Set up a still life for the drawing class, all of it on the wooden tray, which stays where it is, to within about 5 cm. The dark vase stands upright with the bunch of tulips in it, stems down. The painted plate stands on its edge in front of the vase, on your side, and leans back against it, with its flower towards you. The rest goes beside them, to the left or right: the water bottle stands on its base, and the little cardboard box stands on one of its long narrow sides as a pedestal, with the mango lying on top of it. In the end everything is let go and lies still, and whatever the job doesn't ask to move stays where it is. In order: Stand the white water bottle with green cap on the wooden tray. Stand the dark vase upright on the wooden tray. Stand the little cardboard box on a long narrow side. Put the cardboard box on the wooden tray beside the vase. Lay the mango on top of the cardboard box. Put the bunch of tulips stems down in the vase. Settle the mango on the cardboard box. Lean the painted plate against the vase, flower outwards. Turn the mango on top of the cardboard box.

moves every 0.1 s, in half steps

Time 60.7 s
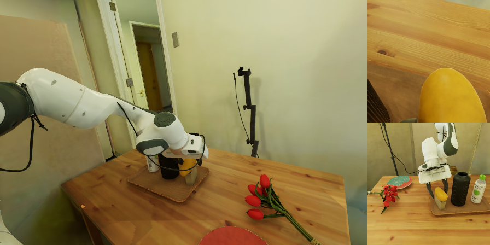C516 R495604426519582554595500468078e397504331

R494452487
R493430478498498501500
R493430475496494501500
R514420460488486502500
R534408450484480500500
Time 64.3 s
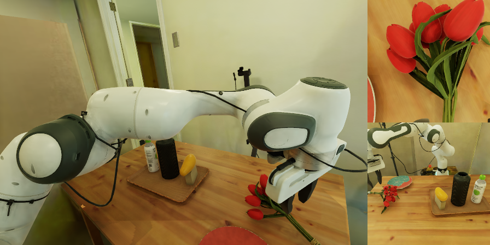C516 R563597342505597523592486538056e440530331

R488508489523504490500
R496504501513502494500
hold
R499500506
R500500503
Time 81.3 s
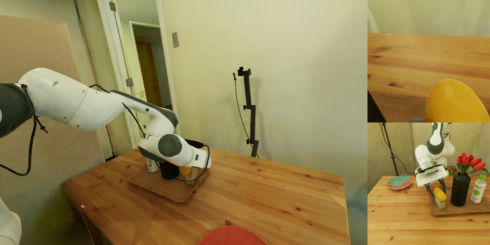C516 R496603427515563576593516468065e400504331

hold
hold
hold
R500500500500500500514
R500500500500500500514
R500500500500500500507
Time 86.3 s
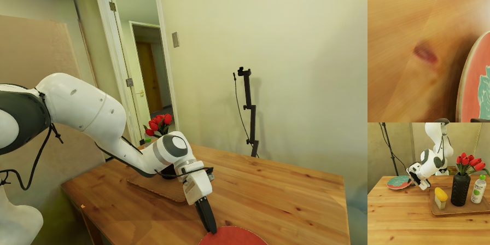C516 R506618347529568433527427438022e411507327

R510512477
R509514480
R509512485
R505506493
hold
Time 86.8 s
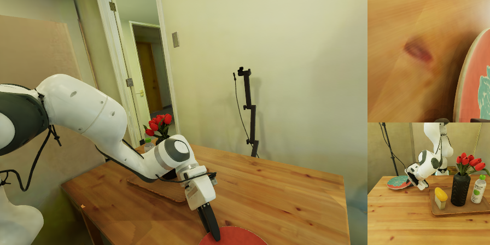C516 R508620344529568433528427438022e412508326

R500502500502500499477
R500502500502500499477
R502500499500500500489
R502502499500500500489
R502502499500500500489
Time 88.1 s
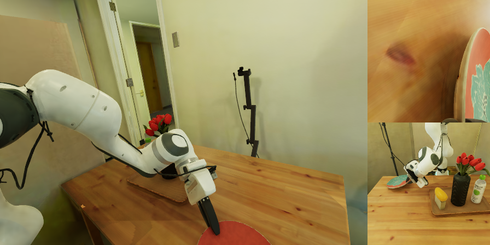C516 R508613344529569434527427437008e407506326

R494440502504506502492
R496430501508512504492
R487398510518518506492
R481382521523524507492
R468376533526526510492
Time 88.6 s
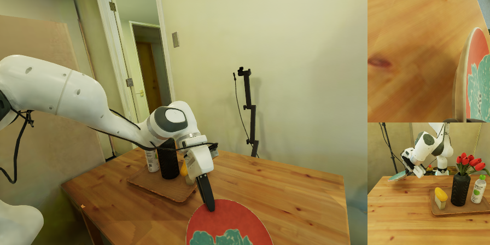C516 R506592348517580442519440422008e398503326

R463386540526526513492
R459398551530528512492
R457398555530528512492
R445406566533530512492
R442414574533532512492
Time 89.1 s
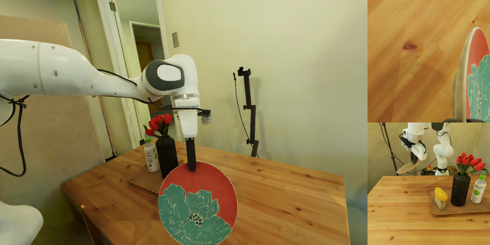C516 R495568363495594467500467406008e395502326

R439430577536532513492
R437440578536532513492
R435458582536534513492
R434466584536534513492
R435482582536532513492
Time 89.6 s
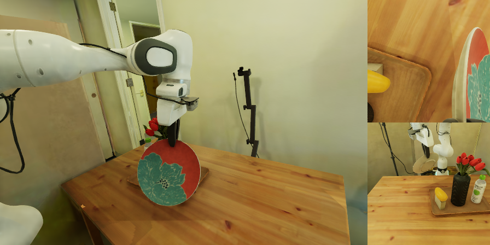C516 R481557385479598504471498404008e390501325

R437492578537532511492
R439508574537532511492
R440514573537534511492
R445526566537534511492
R449532564539534510492
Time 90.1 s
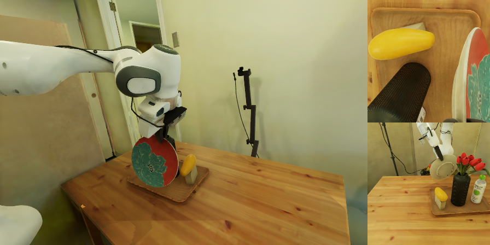C516 R468561403477587543442523422008e376500323

R457538552536530510492
R464540544533528509492
R475530530525520506492
R482522519518514503492
R486502511510506503492
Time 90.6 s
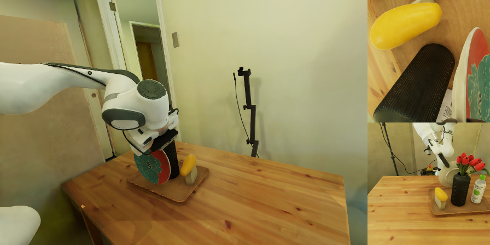C516 R462571411483574565426534442008e365501322

R491492507
R495488504
R494490505
R492492503
R492492503
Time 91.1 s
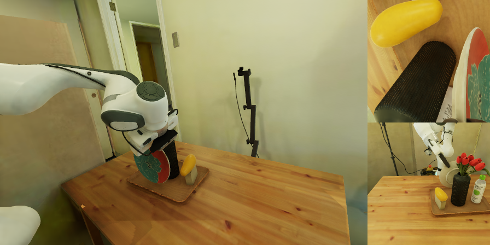C516 R462571412483573566426535442008e365501322

R494492502
R497496502
hold
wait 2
R505510506497502502492
R507520512497504505492
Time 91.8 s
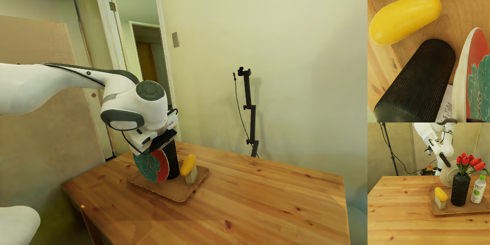C516 R461571413482573566425533443008e365501322

R512528516495506507492
R514526514495506507492
R511522514494506505492
R511522514494506505492
R511524514494506505492
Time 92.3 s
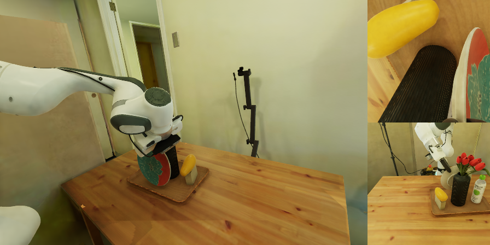C516 R464578416481575564420526446008e372500323

R514524514493506508492
R515518516491504507492
R515512519489500506492
R512508516491498505492
R510508510492500503492
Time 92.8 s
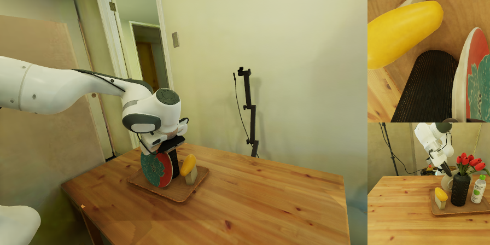C516 R467581421478578559418517446008e380500325

R507506502
R503504500
R502504499
R502504499
R502504499
R502504499
R502504499
R500504497
R500504497
R500504497
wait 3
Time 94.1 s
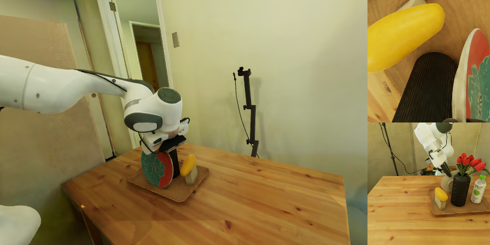C516 R467582421478579558417517446008e381500325

R499502498498498501514
hold
R498500501501500502496
R501492504503502500489
R500494503
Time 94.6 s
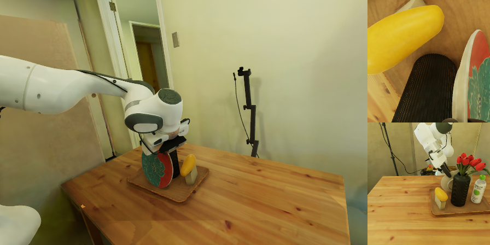C516 R467582421478579557418516446009e381500325

R498496501
R498496501
R498496501
R500498500500500500506
R500502500500500500506
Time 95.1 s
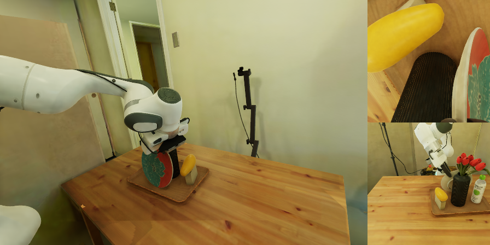C516 R467582421478579558418516446012e381500325

hold
hold
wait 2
R500500500500500500510
R500500500500500500510
R500500500500500500505
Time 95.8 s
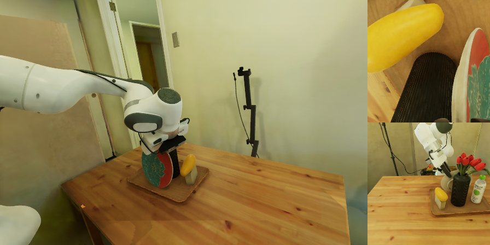C516 R467582421478579558418516446023e381500325

hold
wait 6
R505486491
R508472481
R507462474
R504462473
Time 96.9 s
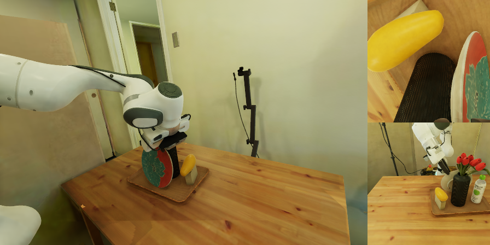C516 R469576417478578558418517446023e379500325

R506466475
R507464474
R502444468
R497424461
R492416458498498501540
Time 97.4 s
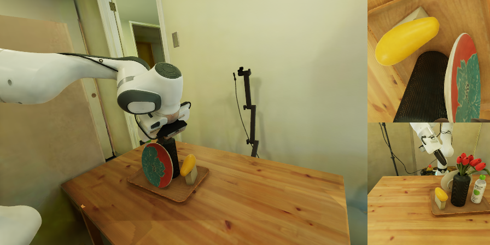C516 R470562410478578558418517446030e376500323

R492424461498498501540
R496448473500500503540
R497460480498500501522
R497482490498500501509
R498494497
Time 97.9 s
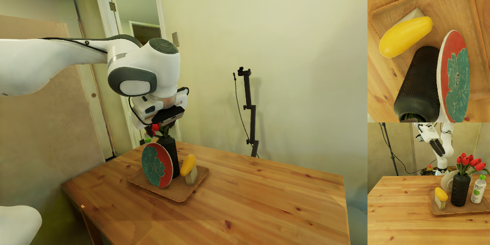C516 R469551404477578558418516446078e373500322

hold
hold
hold
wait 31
R509514505503488490500
R518528513505476483500
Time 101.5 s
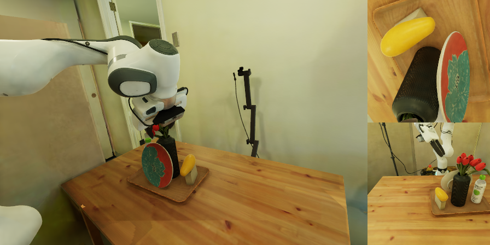C516 R470553405477579557422520441078e374500322

R528540519504464476500
R532540521508456471500
R529534518508454468500
R525534516506454469500
R524534517506454469500
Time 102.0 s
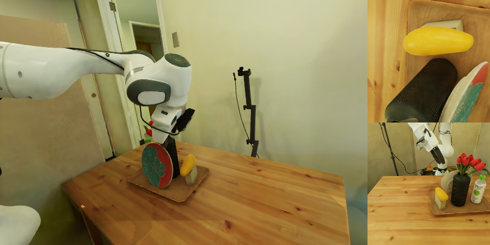C516 R476563409476582552460541418078e383500323

R526532520509454470500
R527534517509454470500
R527534517506454469500
R527532517506454469500
R525532518508454468500
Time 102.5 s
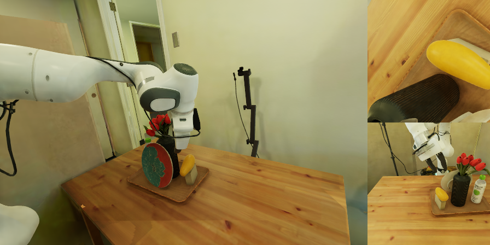C516 R482571413478585549512552415078e391501325

R525534516508454468500
R524534517508454468500
R525534518508454471500
R527534517508454471500
R528536519508454468500
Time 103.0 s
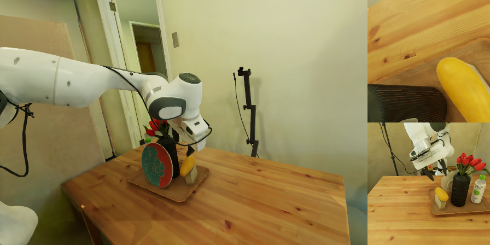C516 R488580417482587546560547435078e398503326

R526536520508454468500
R523536520508458471500
R527536517507460474500
R525532516505468478500
R521528517503478485500
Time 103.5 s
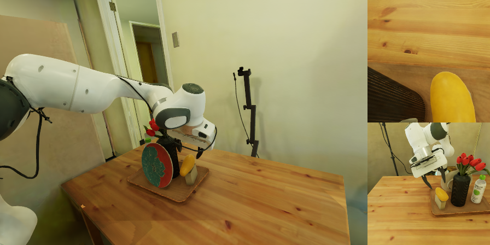C516 R494588421487588546588532465078e403505328

R512514511502490493500
R505504503
hold
hold
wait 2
R492528512500496500500
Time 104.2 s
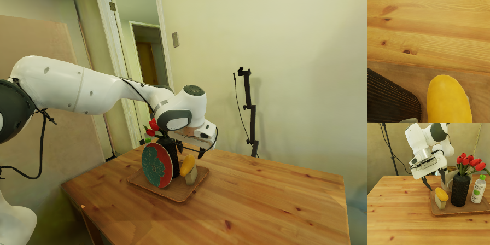C516 R495590422487588546590530468078e405505329

R483554521
R484566525
R491556520
R493534511
R496524508
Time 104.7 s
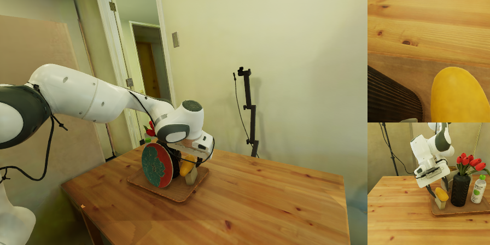C516 R491603426486588546590531469078e408507331

R499512506502500499467
R501504502500500500467
R500500500500500500481
R500500500499500498492
R503500500499500498493
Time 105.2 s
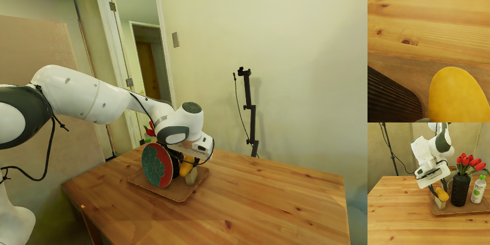C516 R491604427486588546590530469053e409507331

R500500500500500500493
hold
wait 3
R500496500500498500490
R500492500500496500490
R502488499500482500490
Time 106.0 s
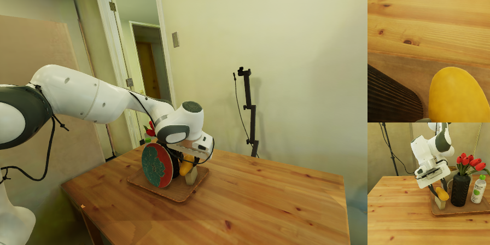C516 R491603427485588546591530472053e410508331

R503490498500470500490
R506494498500454503504
R509498498500442503500
R509498498500434503490
R510496497498430501490
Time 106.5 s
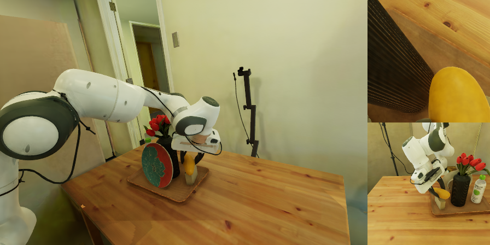C516 R491602426464587533593531520052e421515334

R508496497498426501504
R509496498498426501500
R509498498500428503490
R506498498498430501490
R506498501498438501504
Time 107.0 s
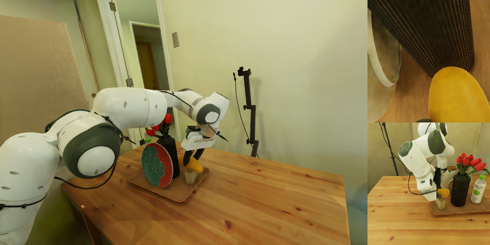C516 R492602425450587504560531574052e436531344

R504498499497442500500
R504498499498452501490
R504498499498460501490
R504498499500480500504
R504498499
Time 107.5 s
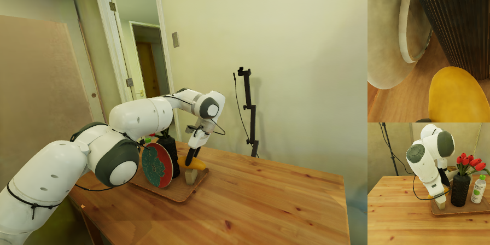C516 R493602425451586486531532589052e440544354

R502498499499502498490
hold
R496500501500500500504
hold
R502500499500500500490
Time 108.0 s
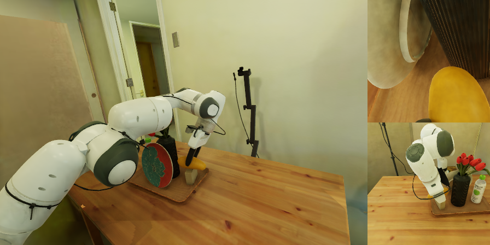C516 R493602424451586487532532589052e440543353

hold
R498500501500500500504
hold
R502500499500500500490
hold
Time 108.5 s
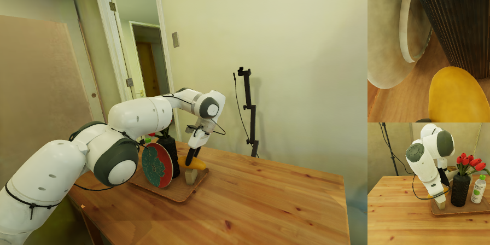C516 R493602424451586487532532589052e440543353

R500500500500500500504
hold
R500500500500500500490
R500504500
R500506500500500500504
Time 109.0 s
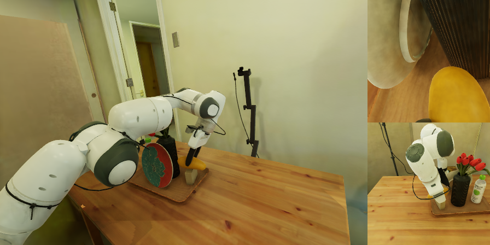C516 R493602424451586487532532589052e440543353

R500508503
R501508502503502500490
R500506500
R500506500500500500504
R497506500
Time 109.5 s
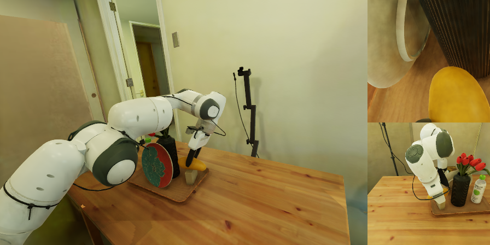C516 R493603425451586487532531589052e440542353

R500506500500500500490
R502506499500502500514
R502506499500502500505
R498504501
hold
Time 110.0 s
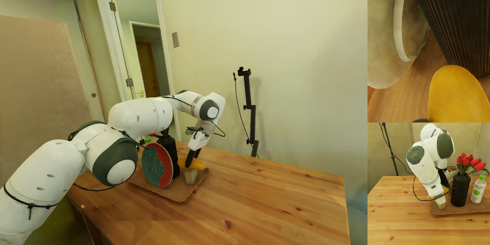C516 R492604425451586487533531589058e440542353

hold
hold
hold
R500500500500500500505
R500500500500500500505
